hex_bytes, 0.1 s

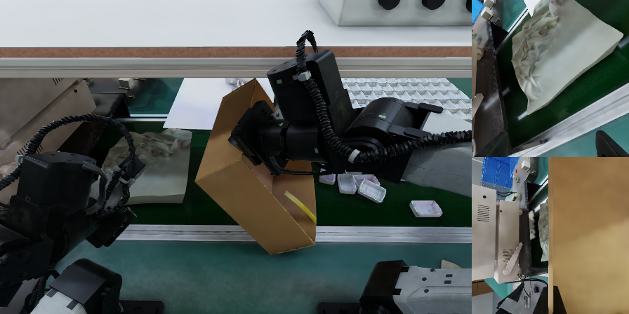R -3 308 373, -60 51 62, 58 81 -10, 3. L -237 404 322, -7 59 80, 72 58 -37, 73. Camera 559, -1 68 73, 100 1 0

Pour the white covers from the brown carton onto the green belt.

7BE80485A7797E0760FFF7FB81C87680480D8DA3BE
